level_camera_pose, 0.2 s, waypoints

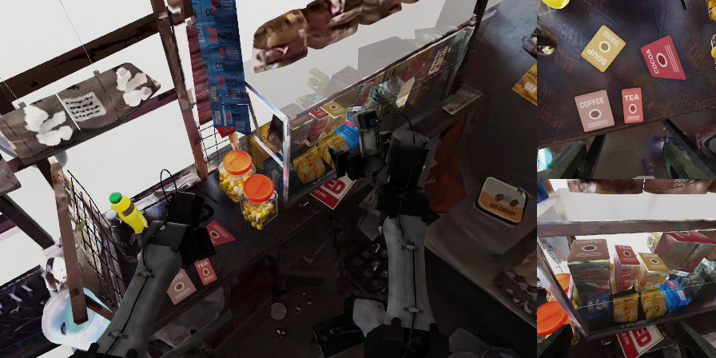R 183 634 532, -37 33 87, 91 -4 40, 92. L -199 816 338, -11 95 29, 91 -1 40, 70. Camera 970, -1 83 56, 100 1 0
R546658383463533587591496540092 L450704335489595529591499540070

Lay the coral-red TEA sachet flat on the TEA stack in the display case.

R544657385452513587587500549092 L453719336488596523588499548066
